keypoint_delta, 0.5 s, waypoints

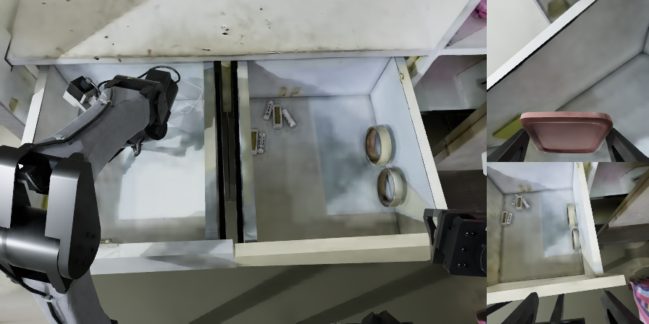R 290 436 123, 5 76 65, 100 -2 -6, 65. L -300 609 322, -83 55 10, 38 42 83, 79. Camera 728, 2 91 42, 100 -2 0

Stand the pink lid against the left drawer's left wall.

R500500500495500500504499500 L473504510450442452520514498
